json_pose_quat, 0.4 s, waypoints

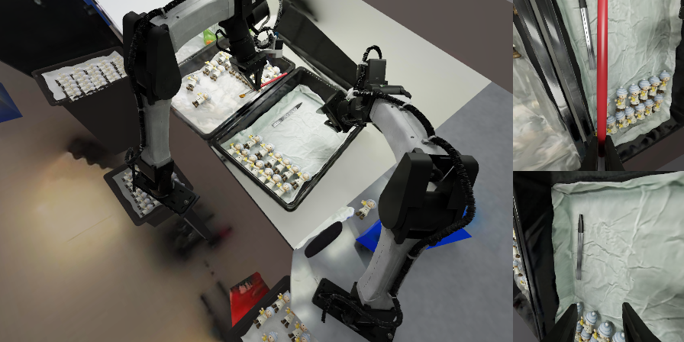R 428 2 117, 20 56 -81, -9 -81 -58, 42. L 369 209 180, -4 -39 -92, -36 -86 37, 7. Camera -84 -76 715, 37 23 -90, 53 -85 0
{"right": {"position": [0.428, 0.002, 0.117], "rotation": [0.300, -0.948, 0.072, -0.082], "gripper": 0.042}, "left": {"position": [0.369, 0.209, 0.180], "rotation": [0.197, 0.963, -0.183, 0.018], "gripper": 0.007}}

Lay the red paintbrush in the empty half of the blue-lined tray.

{"right": {"position": [0.430, 0.009, 0.154], "rotation": [0.341, -0.933, 0.063, -0.100], "gripper": 0.041}, "left": {"position": [0.403, 0.102, 0.186], "rotation": [0.350, 0.934, -0.001, 0.070], "gripper": 0.001}}
